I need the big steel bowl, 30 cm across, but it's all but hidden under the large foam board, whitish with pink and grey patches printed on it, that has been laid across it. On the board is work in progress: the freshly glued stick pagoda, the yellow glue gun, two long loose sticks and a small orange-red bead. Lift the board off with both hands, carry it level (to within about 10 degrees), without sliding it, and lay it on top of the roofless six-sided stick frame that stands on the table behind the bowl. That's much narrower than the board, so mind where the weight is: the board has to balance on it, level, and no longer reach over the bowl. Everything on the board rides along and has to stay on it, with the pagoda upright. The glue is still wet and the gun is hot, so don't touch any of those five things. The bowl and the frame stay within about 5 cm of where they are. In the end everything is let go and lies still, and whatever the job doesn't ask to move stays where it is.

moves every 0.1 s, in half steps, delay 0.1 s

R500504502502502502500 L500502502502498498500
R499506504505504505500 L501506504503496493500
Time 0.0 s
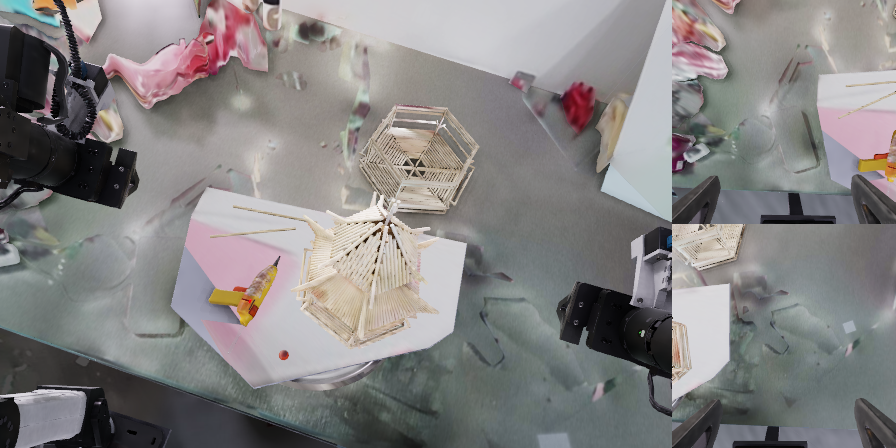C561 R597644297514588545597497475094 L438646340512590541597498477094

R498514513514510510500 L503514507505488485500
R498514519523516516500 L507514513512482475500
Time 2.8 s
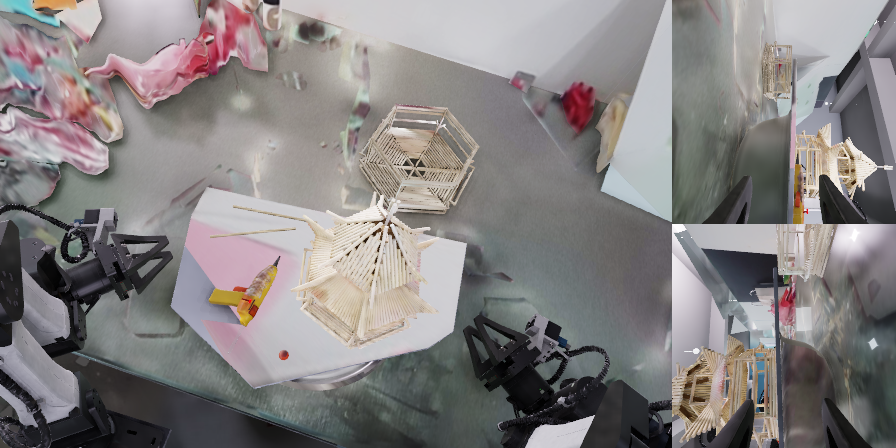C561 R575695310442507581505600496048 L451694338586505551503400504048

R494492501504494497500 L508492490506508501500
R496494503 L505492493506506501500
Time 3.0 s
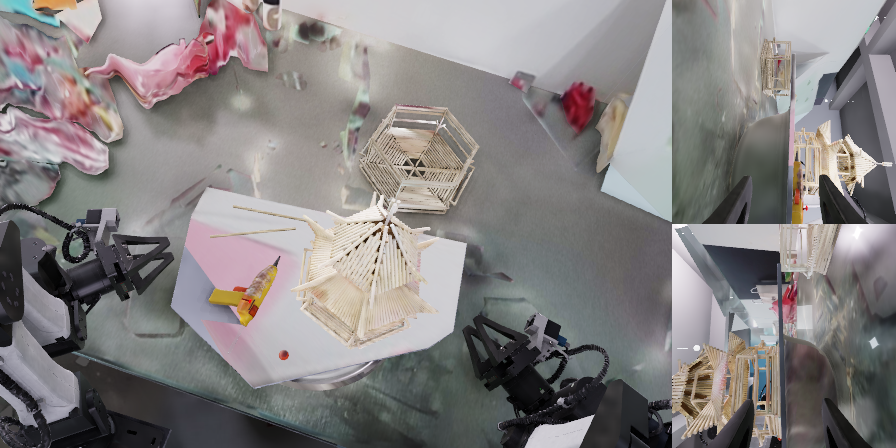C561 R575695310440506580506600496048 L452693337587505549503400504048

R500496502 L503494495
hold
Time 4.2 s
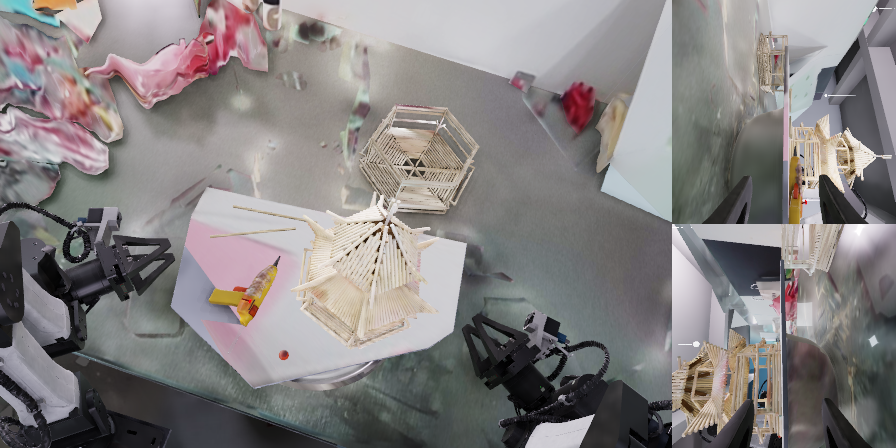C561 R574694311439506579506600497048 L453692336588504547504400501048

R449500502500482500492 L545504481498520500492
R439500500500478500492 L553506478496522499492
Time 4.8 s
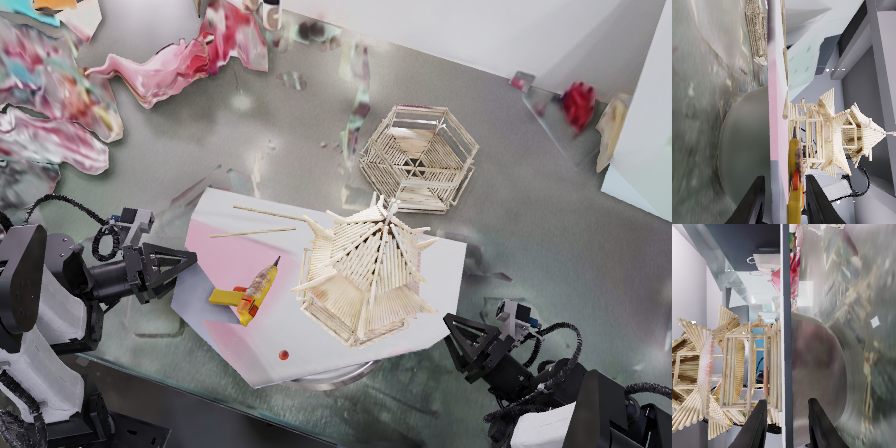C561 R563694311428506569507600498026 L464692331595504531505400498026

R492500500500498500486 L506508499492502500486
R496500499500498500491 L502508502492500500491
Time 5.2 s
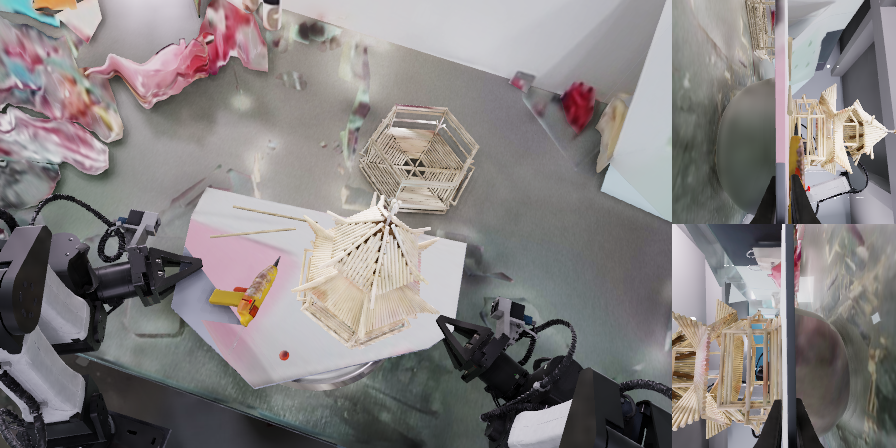C561 R561694311427506568507600499007 L465692330596504529504400501007

R498498500500500500493 L499500504500498500494
R498496500502500500495 L499498504
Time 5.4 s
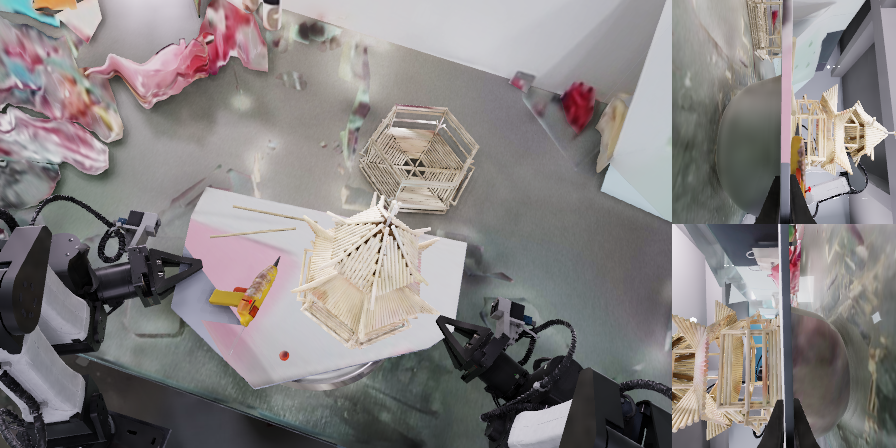C561 R561694311427506568506600498005 L465692330595504529504400501005

R500490500 L499492504
R500484500 L497486505
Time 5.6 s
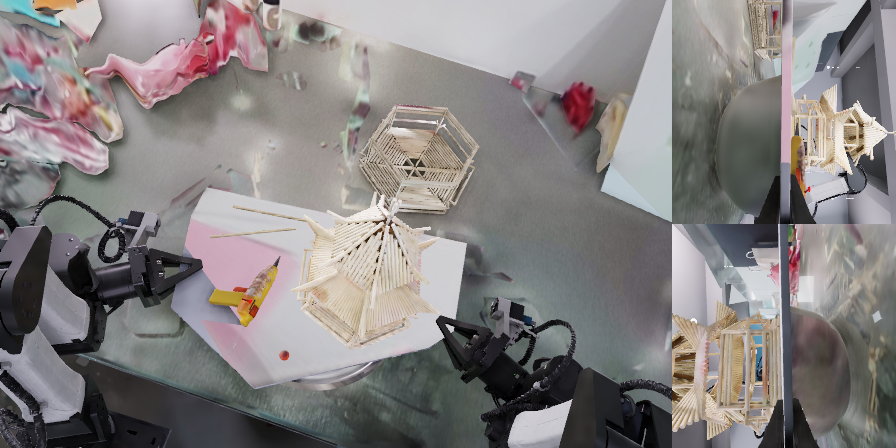C561 R561694311427506568506600497005 L465692330595504529504400502005

R500470500 L497474505
R500458500 L499462504
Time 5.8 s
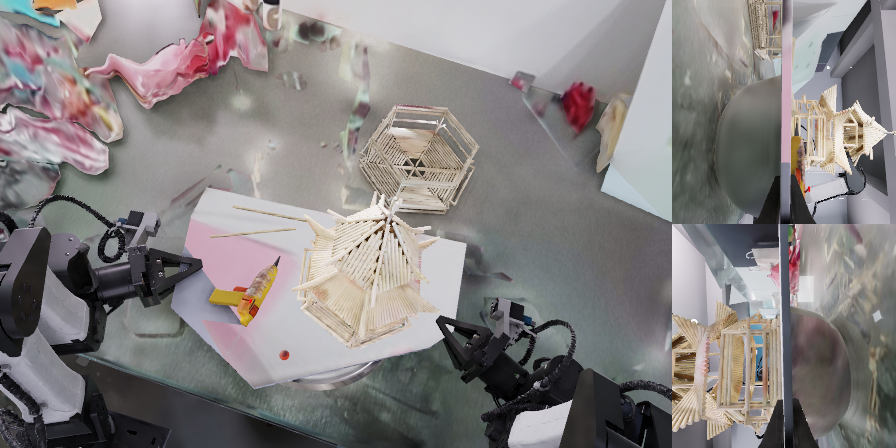C561 R561694311427506568505600497005 L465692330595504530504400502005

R500450500 L499456506
R500452500 L497456507
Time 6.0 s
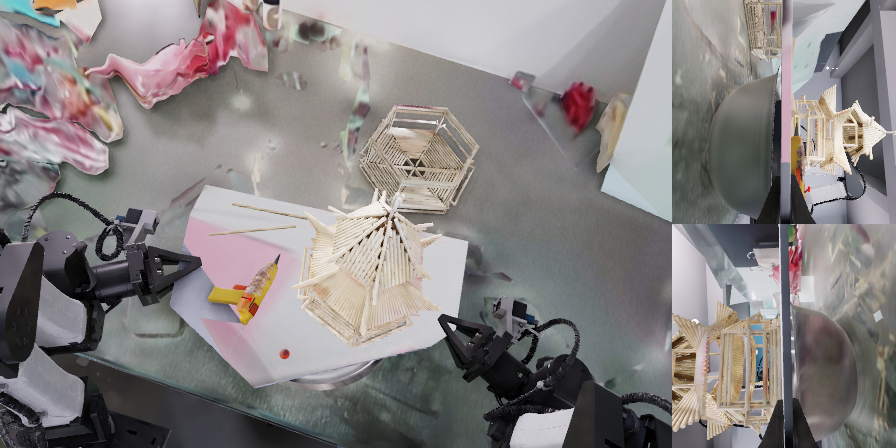C561 R561690311427506568505600497005 L465688330595504530503400502005

R500460502 L498466509
R501470504 L498472511
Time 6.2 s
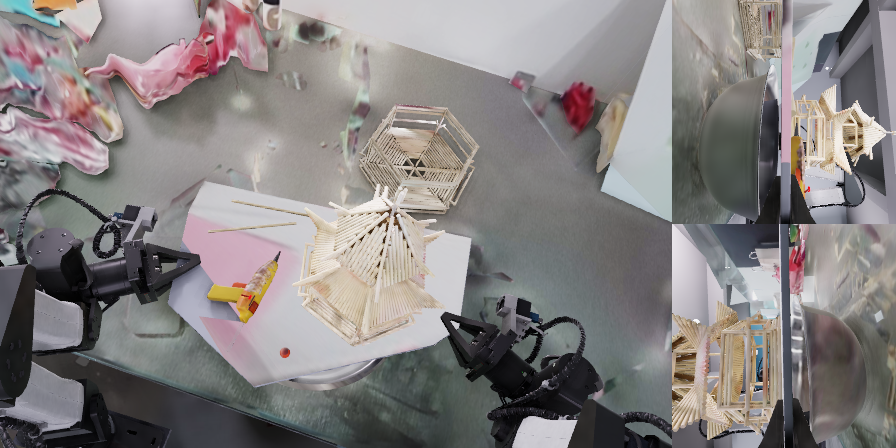C561 R561687310427506568505600497005 L465685330595504530503400502005

R501480504 L498484511
R501484504 L498486513
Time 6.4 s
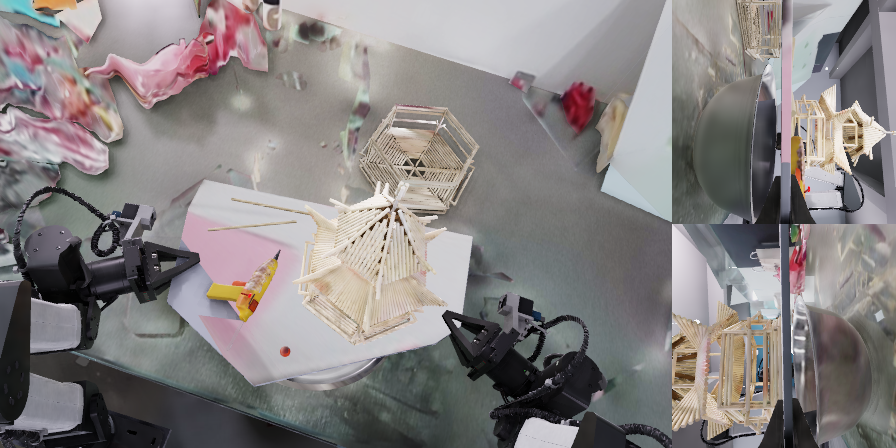C561 R561686310427506568505600496005 L465685330595504530503400504005

R501484504507500497496 L498488513506500501497
R501484504509500496496 L498486513508500500497
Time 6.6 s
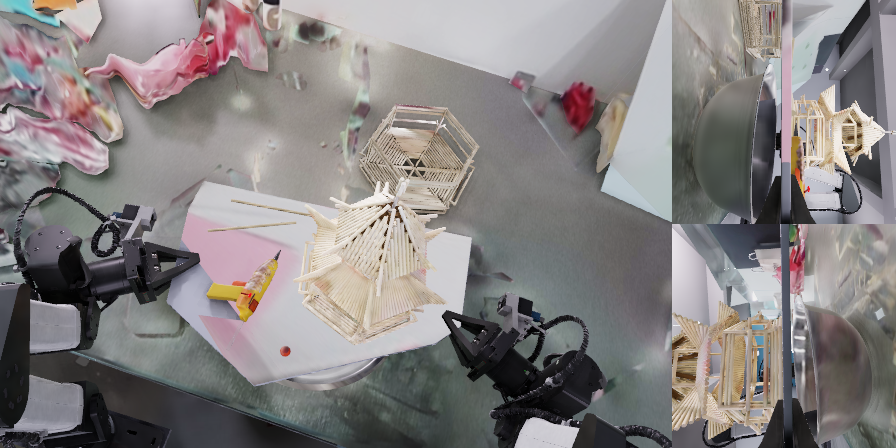C561 R561686310427507568504600494005 L465685329595504530503400505005

R501482504509498494496 L498484513510500500497
R501482504511498494496 L498484513511500502497
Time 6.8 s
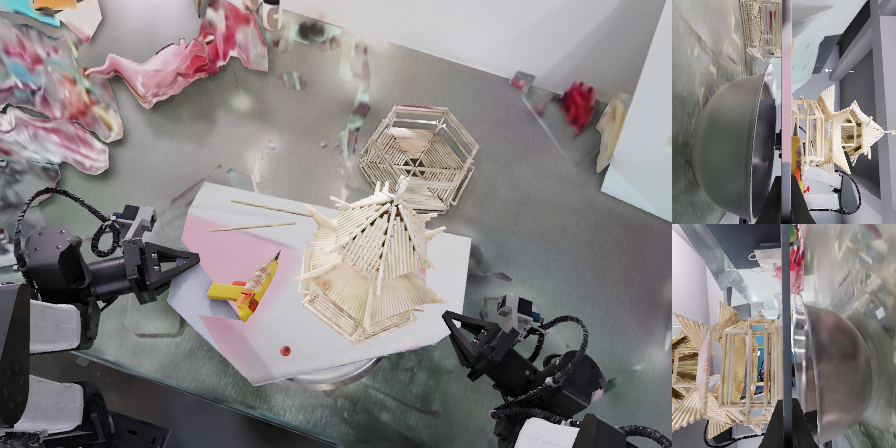C561 R561686310427507568503600494005 L465685330595504530502400506004

R501482504511498494496 L498486513511500502497
R499486504511498494496 L498488511511500502497
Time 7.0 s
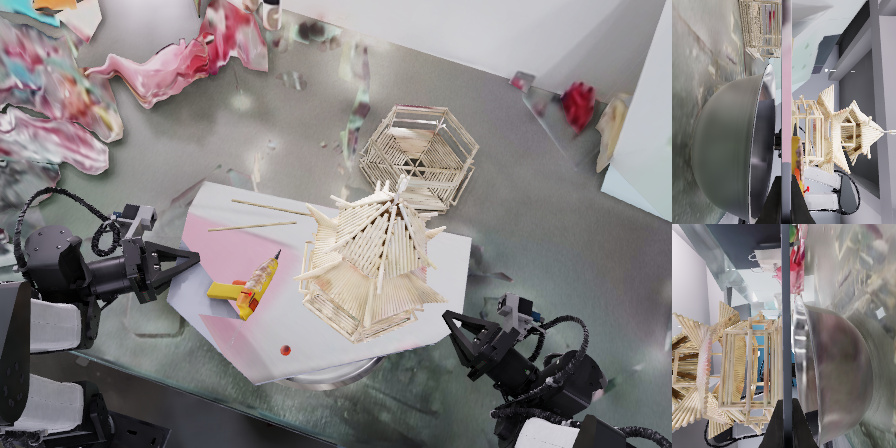C561 R561686311427507568503600494005 L465685330595504530502400506004

R500486502511498494496 L498488509511500502497
R500488500509498494496 L497490507511500502497
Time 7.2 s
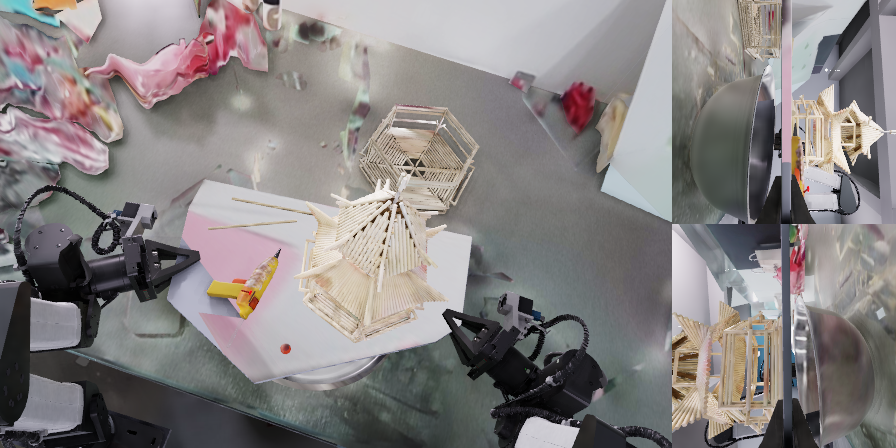C561 R561686311427506568504600494005 L465684330595504530502400505004

R500490500509498494497 L497492505509500502497
R500492500509498494496 L497494505509500502497
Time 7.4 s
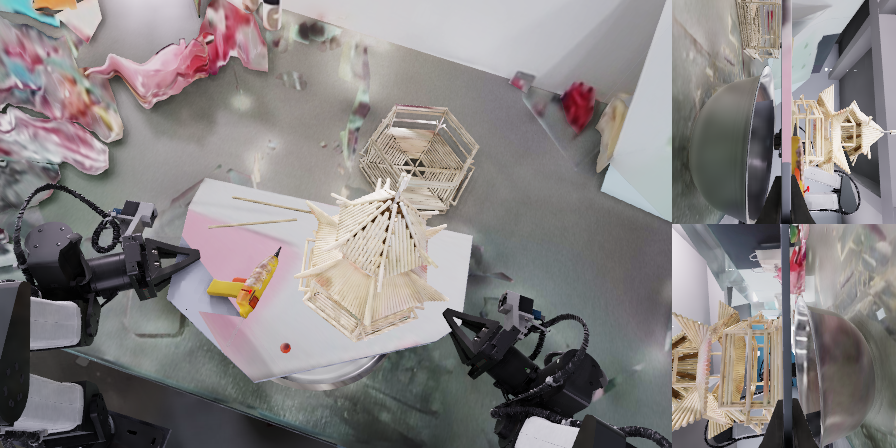C561 R561685311427506568504600495005 L465684331595504530503400505004

R500494500507498495496 L496496503507500503497
R500496498506500497496
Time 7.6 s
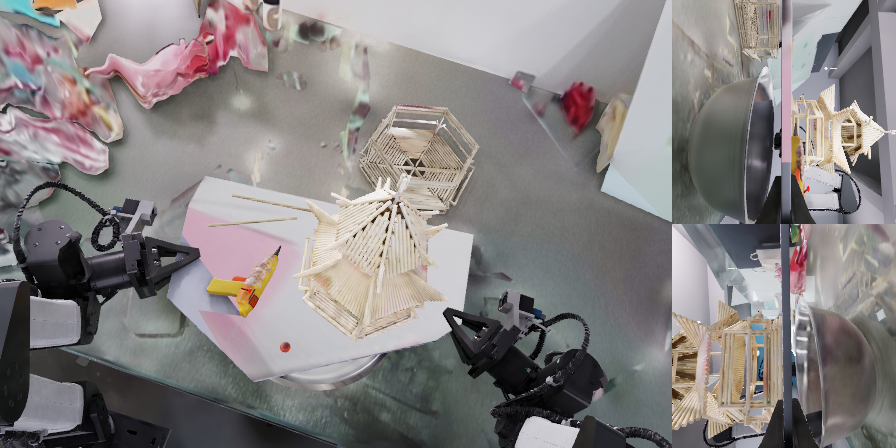C561 R561685311427506568504600496005 L465683331596504529503400504004

R500496498506500497496
hold
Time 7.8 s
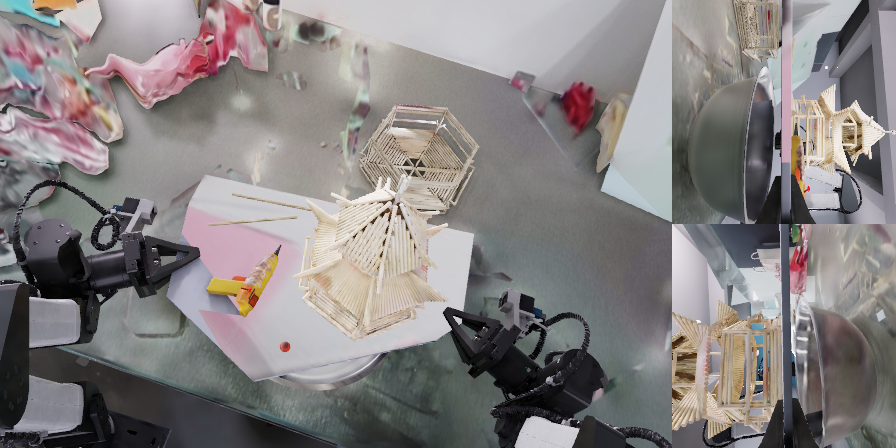C561 R561685311427506568505600497005 L465683331596504529503400503005

hold
hold
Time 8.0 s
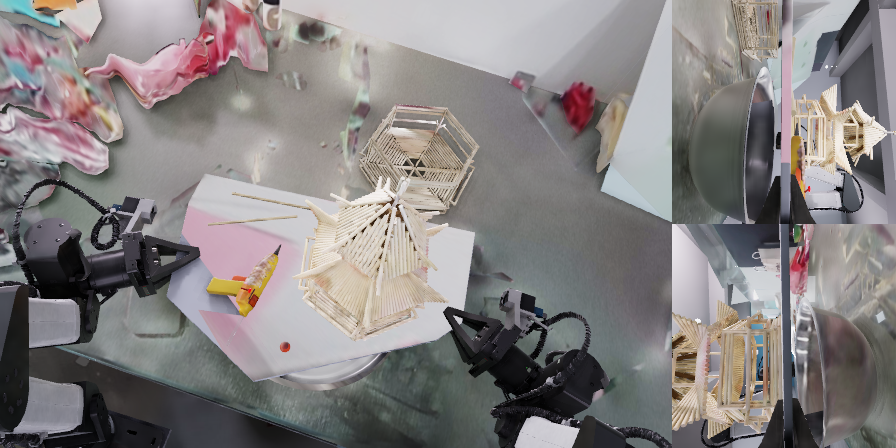C561 R561684311427505568506600498005 L465683331596504529504400502005

hold
hold
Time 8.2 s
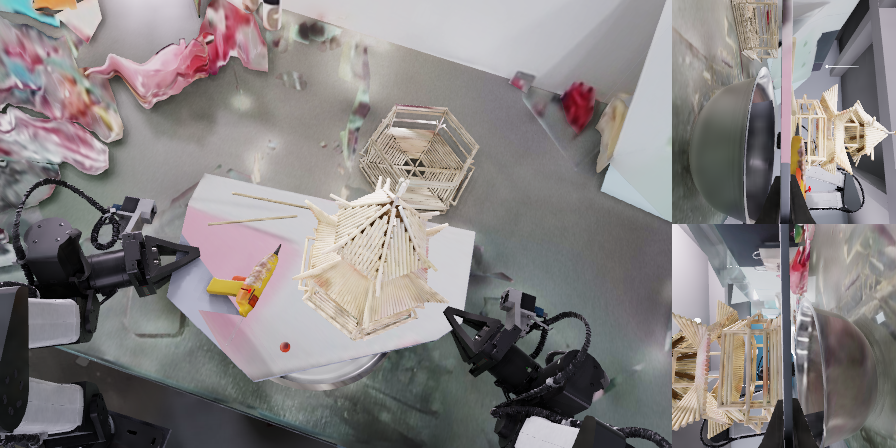C561 R561684311427505568506600499005 L465683331596504529504400501005

R500504498
R500504498
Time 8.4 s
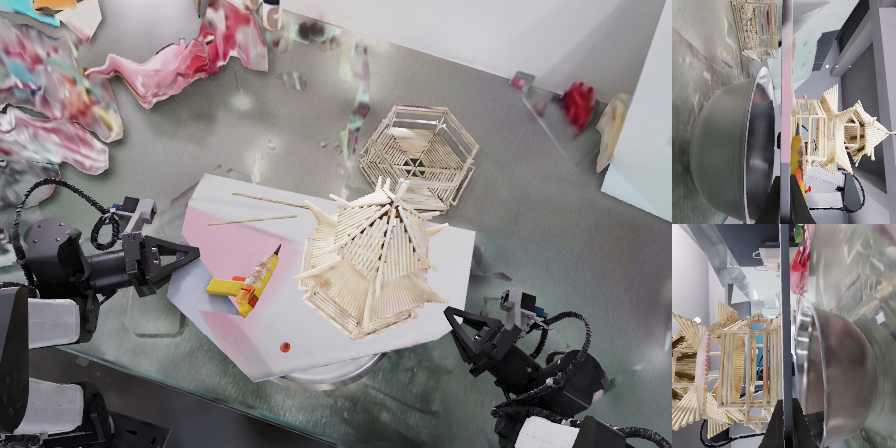C561 R561684311427505568506600499005 L465683331596504529504400501005

R500504498
R500504498
R500504498
R503504504 L505502505
R508504511 L508502511
R517504525 L517502527
R528504537 L525502546
R540500558498502500496 L540498568500500498497
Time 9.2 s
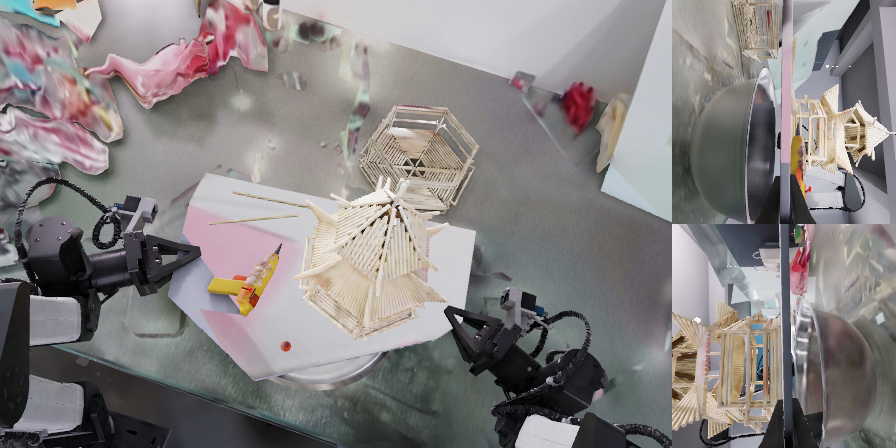C561 R562684313427505568506600499005 L466683332596504529504400501005

R548496568 L548494578
R559496582500502502496 L556494591499500496497
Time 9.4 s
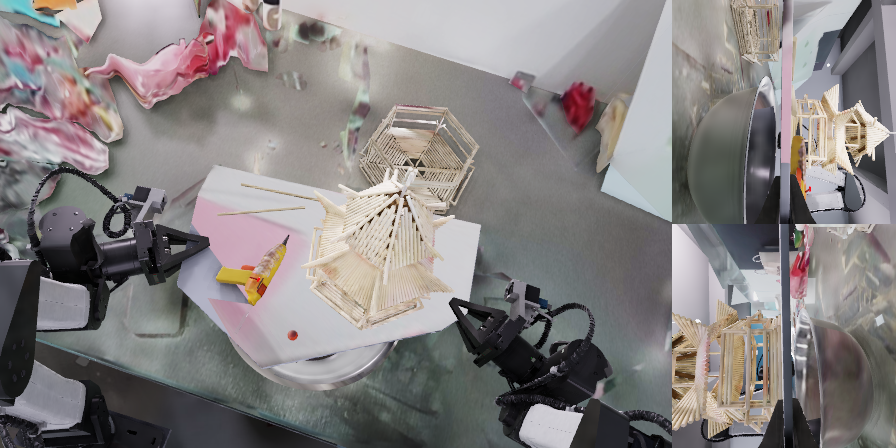C561 R566684318428505569506600499005 L470683339596504527504400501005

R564498589499502504496 L564496598497500494496
R572498598499504506496 L572498608497500494496
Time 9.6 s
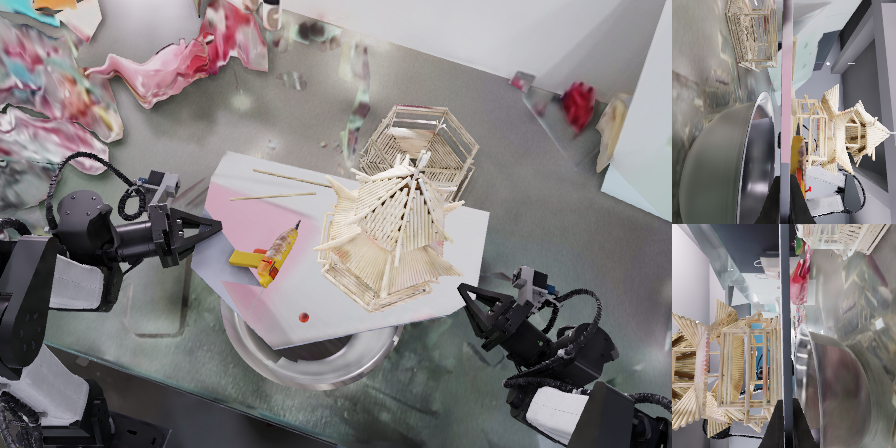C561 R570684325428505569506600500005 L475683347596504527504400500005

R577496601497504507496 L575498614495502493496
R580496607496504509496 L578498621493502493496
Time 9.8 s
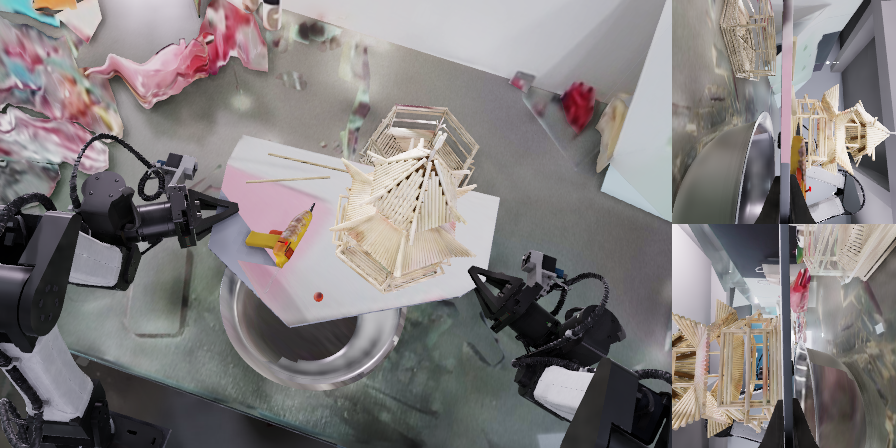C561 R576684333429503570507600502005 L481682357597503525504400497005

R582500610494504509496 L581502625488502492497
R584508610488506512496 L583508625485502495496
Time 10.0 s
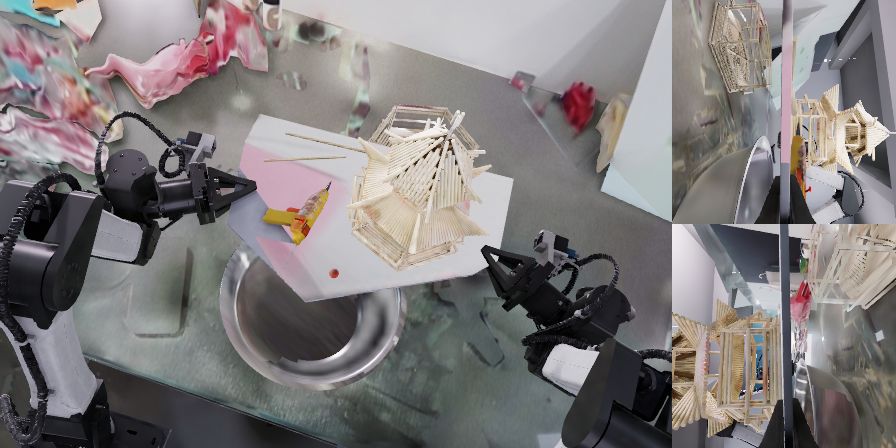C561 R581682340429502571508600505005 L486681365597501524503400494005

R584514610484506513496 L585516624479502496496
R584522608480506514496 L582524621475502497496
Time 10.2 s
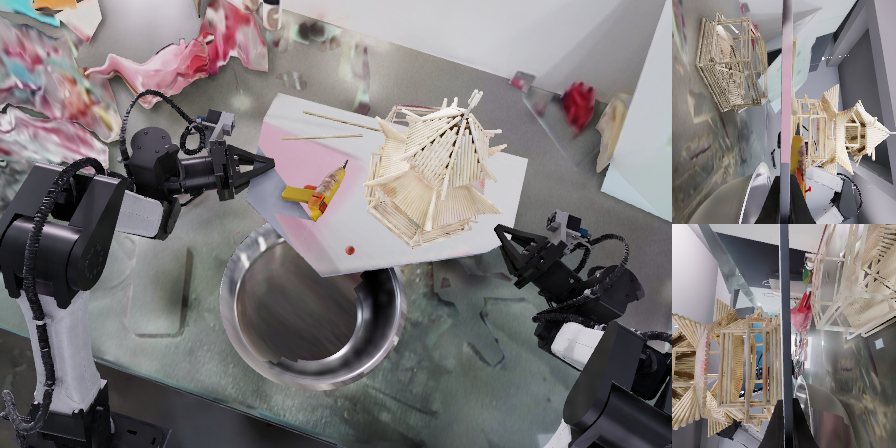C561 R587681350430500572509599508005 L493679375597499523502400491005

R582530608479506516496 L580532619473502499496
R577542601477504517496 L577542612471502499496
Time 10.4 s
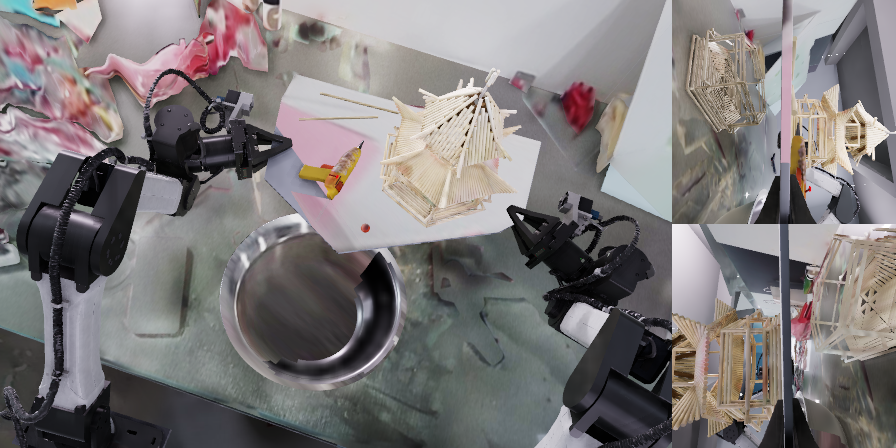C561 R595679361431500573510599510005 L501678388598498521501401489005

R573550594475504517496 L573550606469500500496
R567556583475504517496 L565558593470500502496
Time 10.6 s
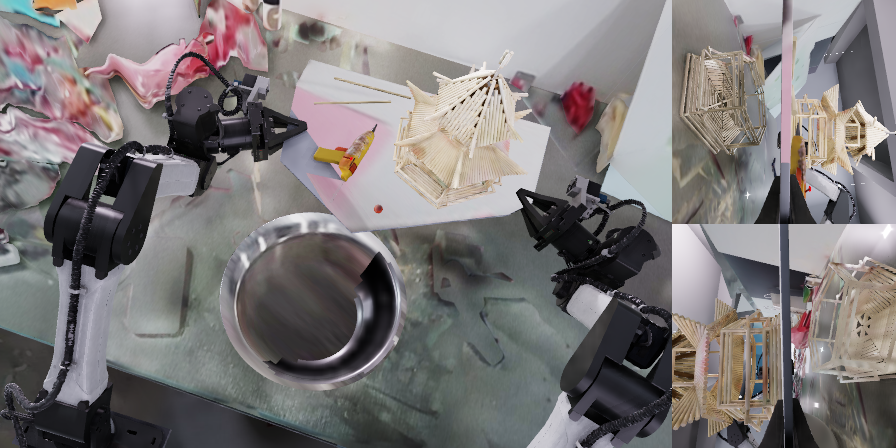C561 R601680369432499573510599510005 L507679397598498520500401488005

R563560573473504517496 L561560584468500502496
R553562563475504517496 L550562570470500502496
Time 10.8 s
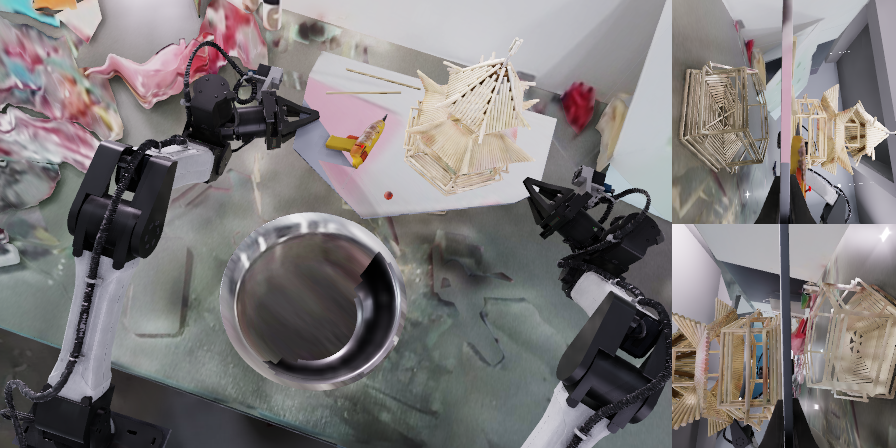C561 R604682374432499574510599510005 L510681403598498520501401489005

R547562554475504517496 L544564559470500502496
R536562538477504517496 L532564541472500501496
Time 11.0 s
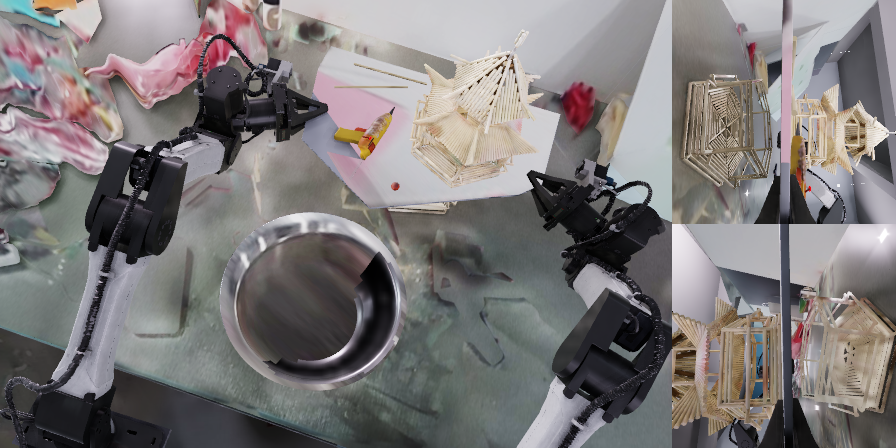C561 R608684380433500574509599509005 L515683409598499519501401490005

R530558527477504517496 L526560530472498501496
R521558516478504514496 L517560515474498501496
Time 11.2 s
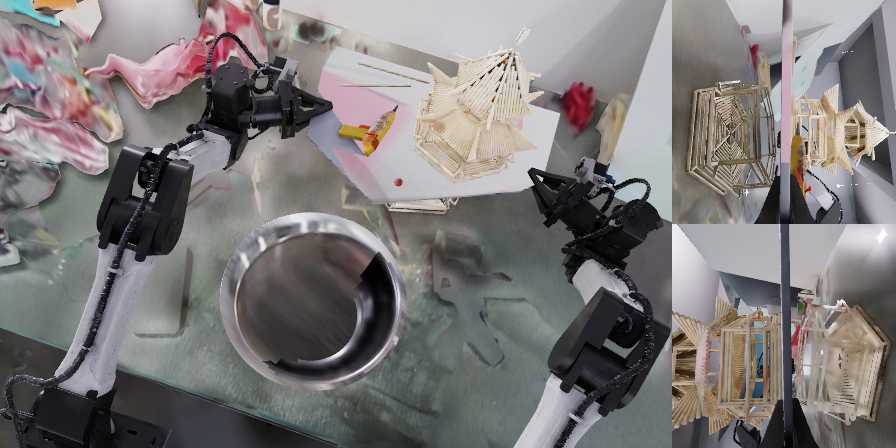C561 R609687382433500574508599508005 L516686412598500518501400491005

R518556511480504514496 L512560510475498499496
R516554507482504514496 L511558504477498498496
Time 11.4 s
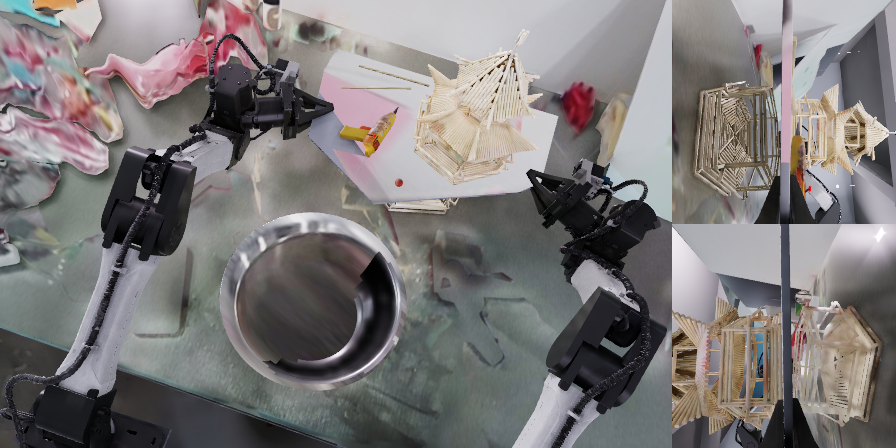C561 R610689383433500574508599507005 L517688412598500518502400493005

R516554507482504514496 L511556504479498498496
R514544508484504511496 L509548504481498498496
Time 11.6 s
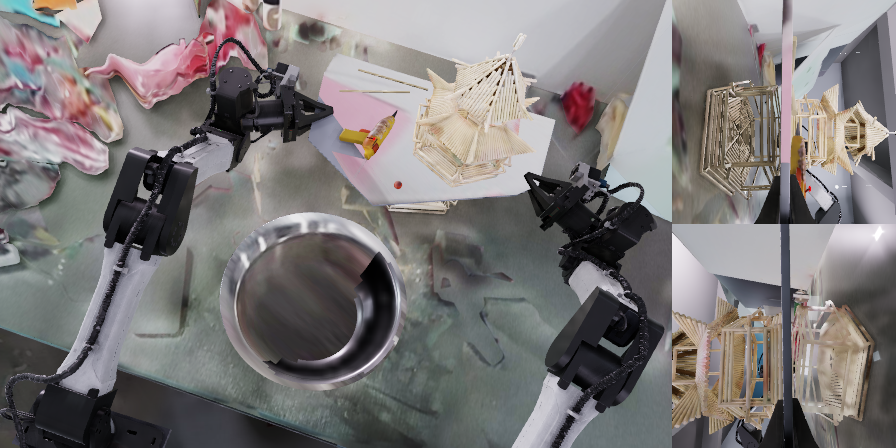C561 R610692382433501574507600505005 L517691413598501518502400494005

R514536508486504511496 L509538504483498497496
R514528508488504511496 L509530504483498497496
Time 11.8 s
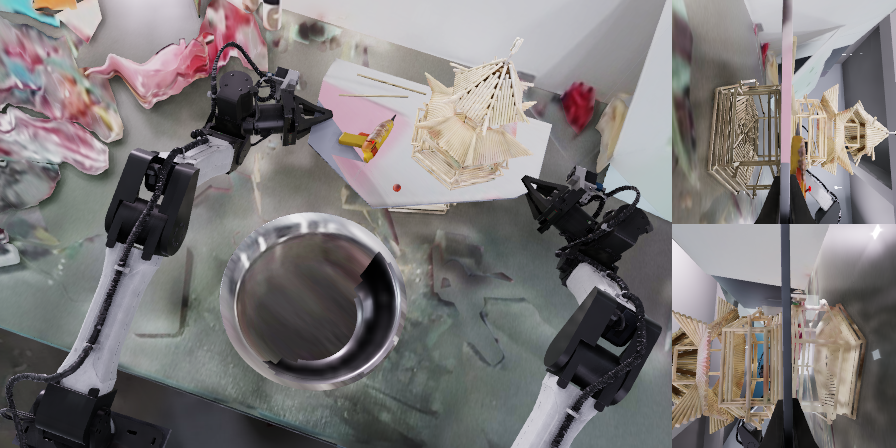C561 R610694382433501574507600504005 L517693413598502518503400495005

R514526508488504511496 L509528502485498497496
R513526506488504511496 L509528502485498497496
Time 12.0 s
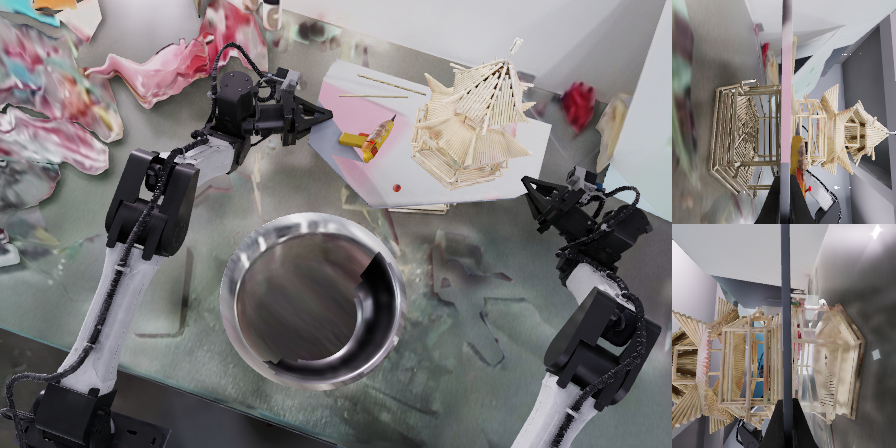C561 R610694382433501574507600504005 L517693413598502518503400495005

R513526506488504511496 L509530502483498497496
R513526506488504511520 L509530504485496497520
R513526506488504511520 L509530504483496497520
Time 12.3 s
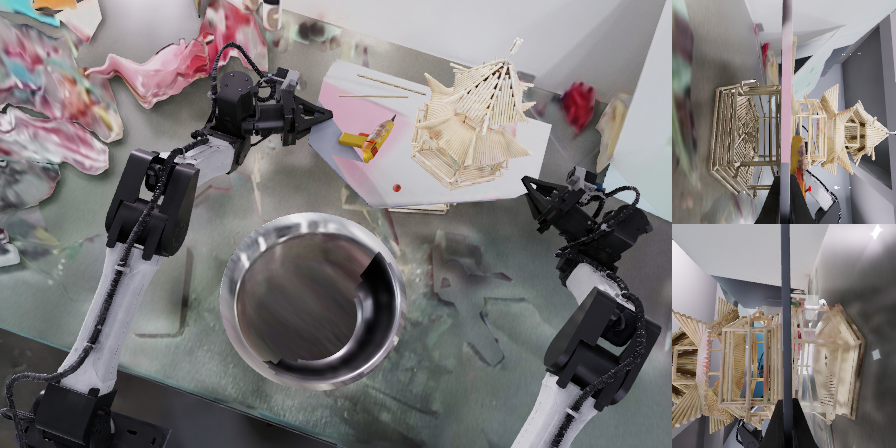C561 R610694383432501574507600505009 L517693413598501518502400495009

R515526505486506511538 L507528503483498497538
R517528503482506514524 L505528503481498498524
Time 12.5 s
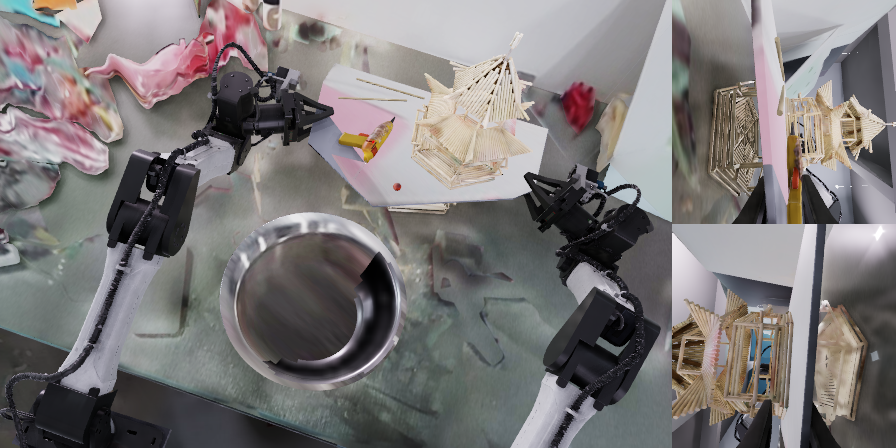C561 R610693383432500573509599507035 L517692413598500518501400493035

R532530498482510514512 L488532511480494500512
R545530491482512514500 L469530518482492501500
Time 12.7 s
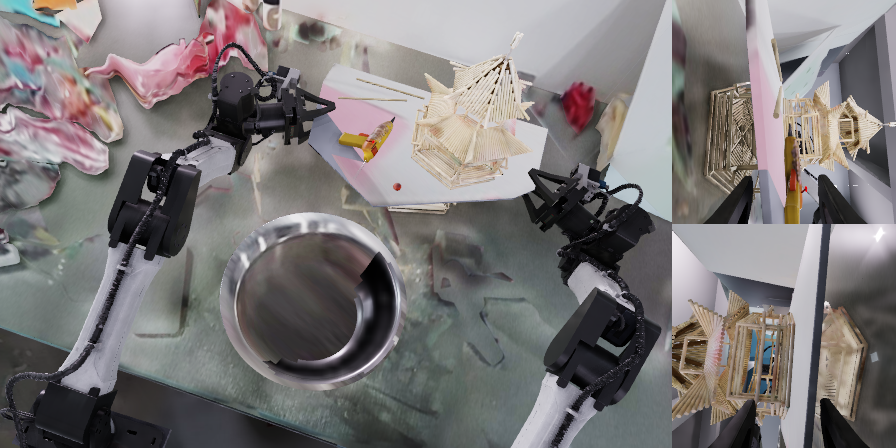C561 R612693383433500574509599508046 L517693413598500518501400495047

R566530483480516514500 L443522531484486501500
R579530477483518516500 L424522541484484501500
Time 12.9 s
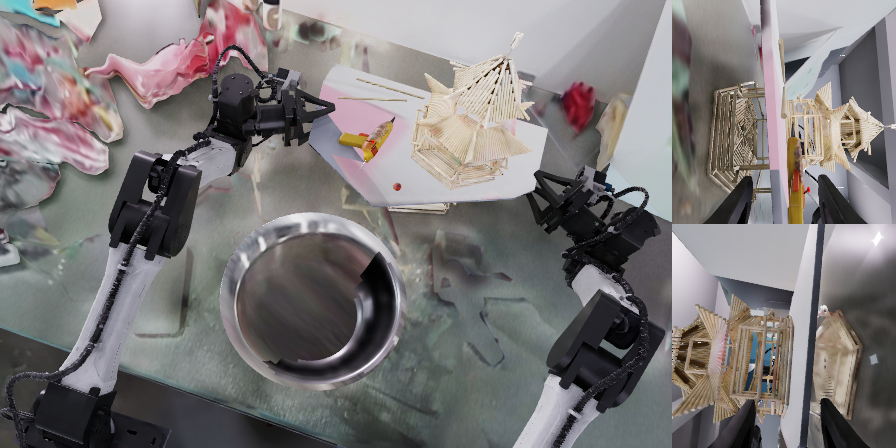C561 R616693381435500576509599507046 L517693414598500519501400495047

R579530475483518516500 L411520548486482501500
R573528476483516516500 L409522546486480501500
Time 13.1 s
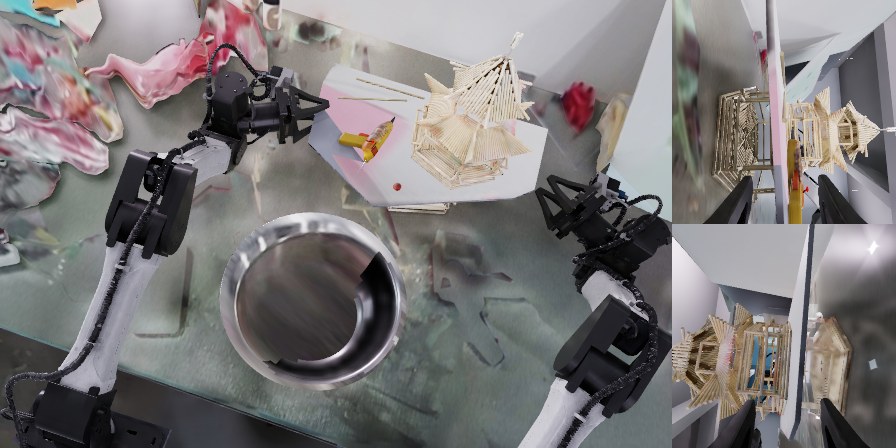C561 R623693379439500579509599506046 L510693417597500523501400495047

R550528484485512515500 L431520534486486501500
R531528492485508515500 L455522521486490501500
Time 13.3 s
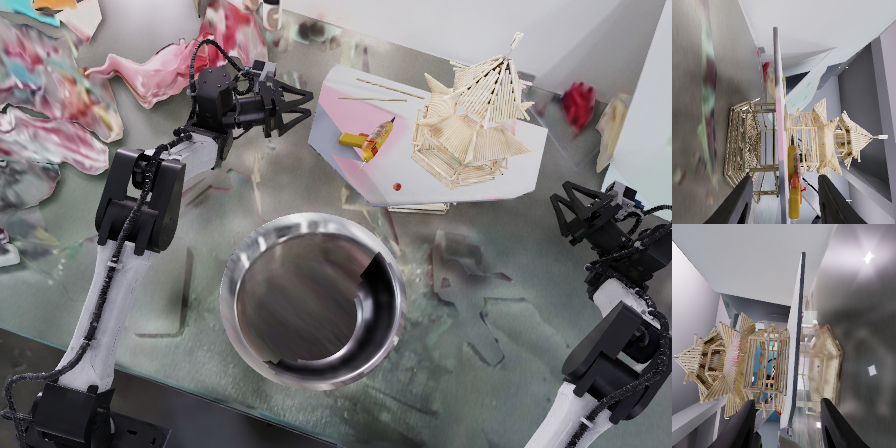C561 R628693377441500581509599506046 L505693420596500527501400495047

R512530500483506516500 L475522509486494501500
R503530504483504516500 L485520505485496499500
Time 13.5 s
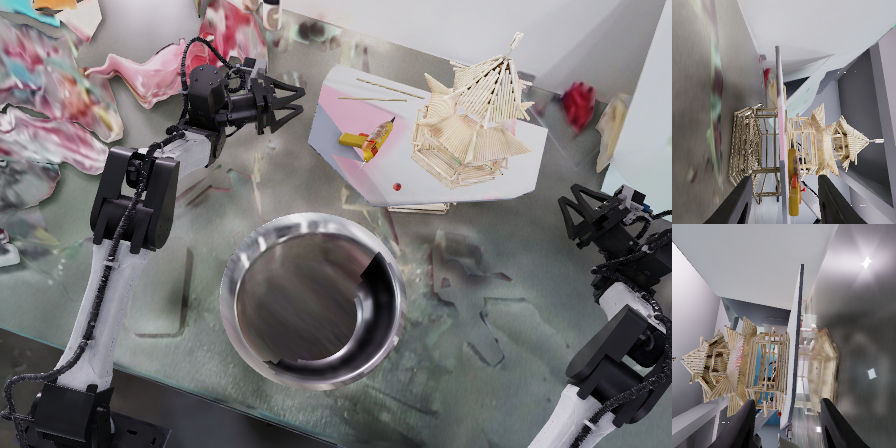C561 R630693376443500582509599506046 L502693421596500529501400495047

R501530504483504516500 L488522502485496499500
R499530504483502516500 L488522502486496501500
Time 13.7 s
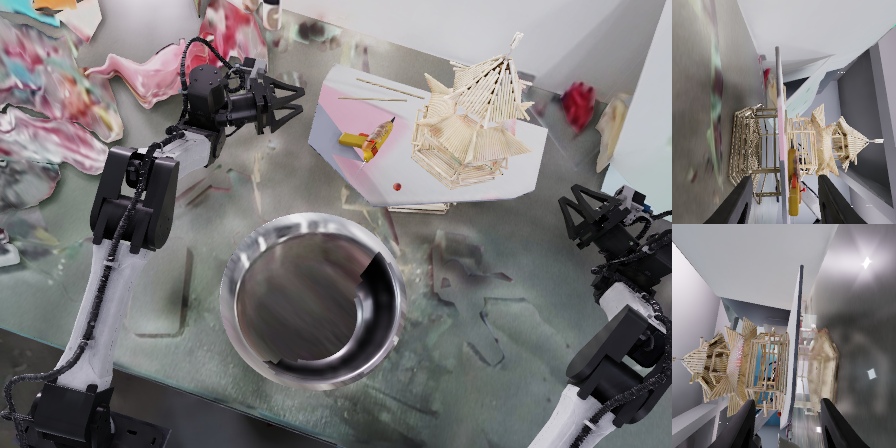C561 R630693376443500582509599506046 L502693421596499529501400495047

R499530504483502516500 L488524502486496501500
R499530504483502516500 L488524502484498501500
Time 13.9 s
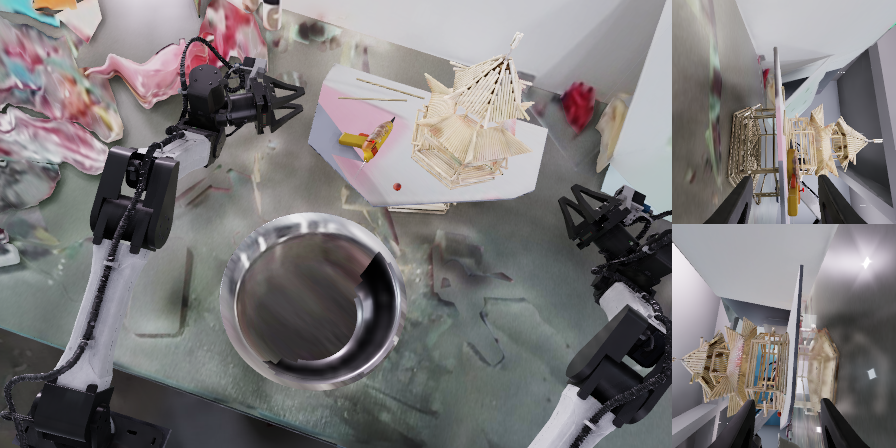C561 R630693376443501582509599505046 L502693421596499529501400495047

R498528502484502513500 L490524502484498501500
R498524502488502512500 L490524502486498501500
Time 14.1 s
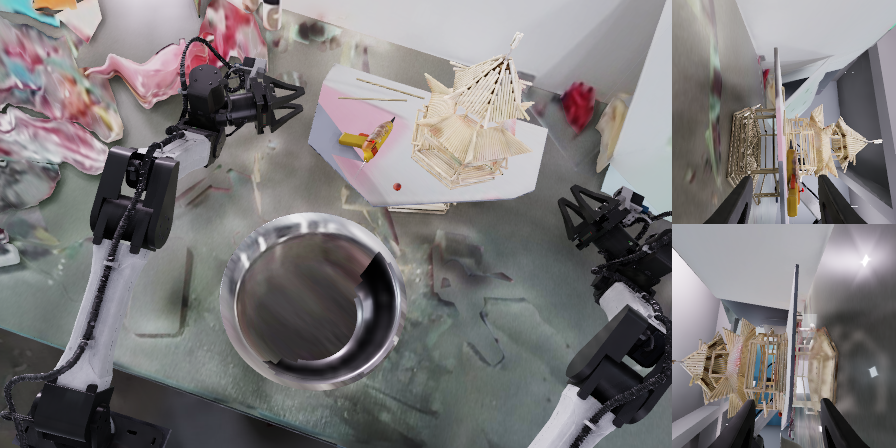C561 R630694376443501582507600503046 L502693422596499529500400496047

R498520502492502510500 L490522502488498500500
R500514502493502507500 L494518501490498502500
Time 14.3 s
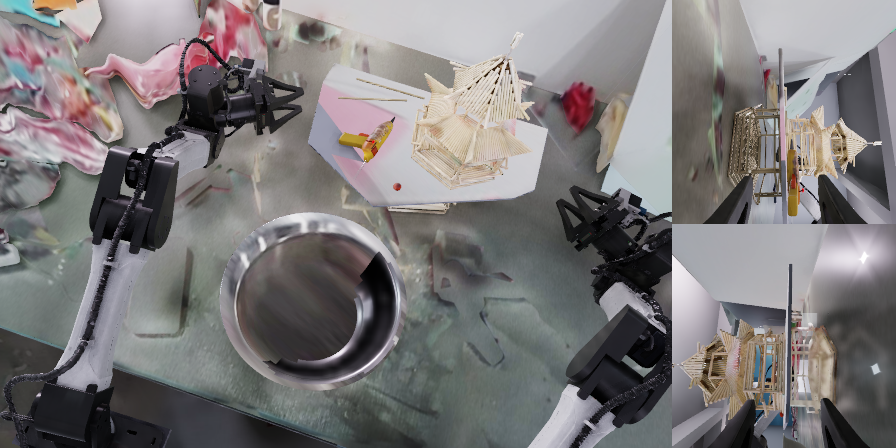C561 R630695376443502582505600501046 L501694422596500529500400499047

R500512502497502505500 L498512500
R500506502 L502506500
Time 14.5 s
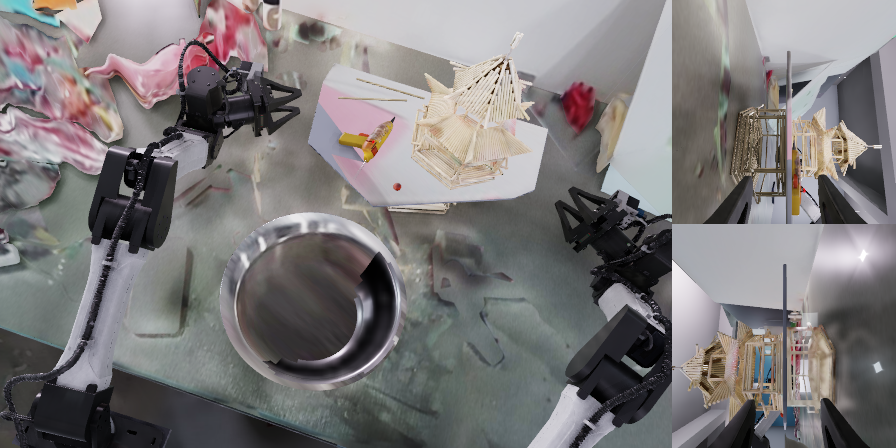C561 R630696376443502582503600499046 L501696422595501530501400502047

hold
hold
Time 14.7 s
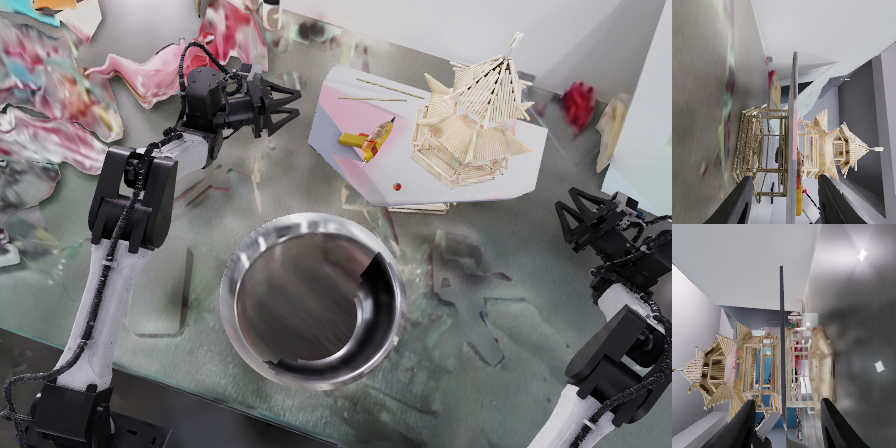C561 R631697376443502582502600498046 L501696422595502530501400503047

L502496500
L502496500
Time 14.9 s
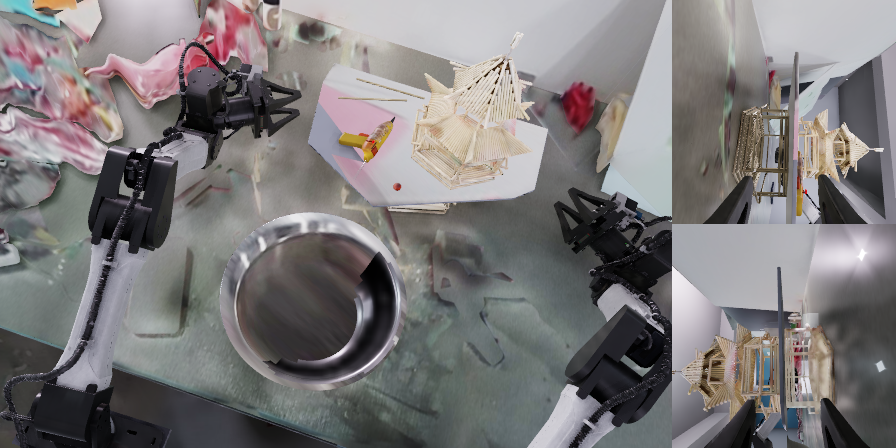C561 R631697376444502582501600498046 L501696422595502530501400503047

L502496500
L502496500
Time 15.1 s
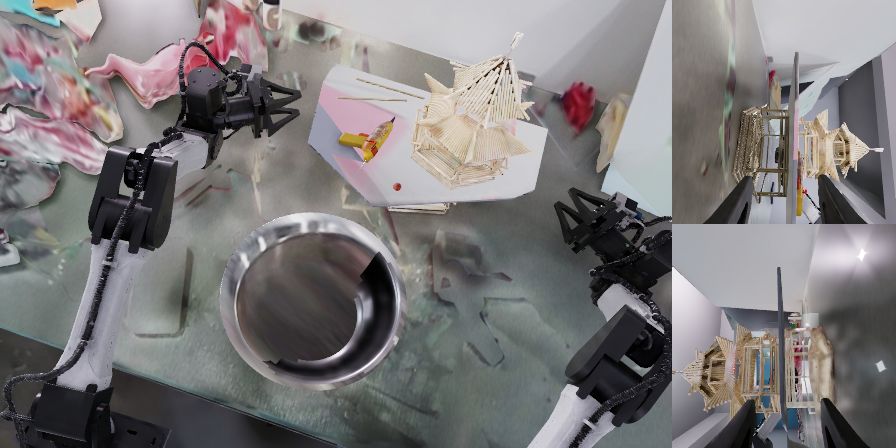C561 R631697376444502582501600498046 L501696422595502530501400503047

L502496500
L502496500
